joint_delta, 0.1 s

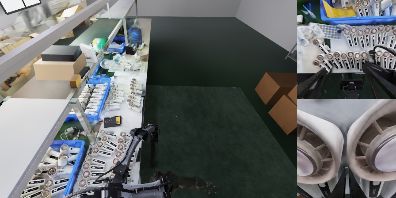R joints 66 142 120 -66 6 65, 215 149 18, 12 0 -99, 2 -100 0, 9. L joints 13 77 97 -84 6 12, 273 335 312, 45 -1 -89, 0 -100 1, 93. Camera 18 457 1137, 3 -73 -68, -100 -4 0

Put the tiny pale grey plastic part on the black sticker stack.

R497479579408492497495
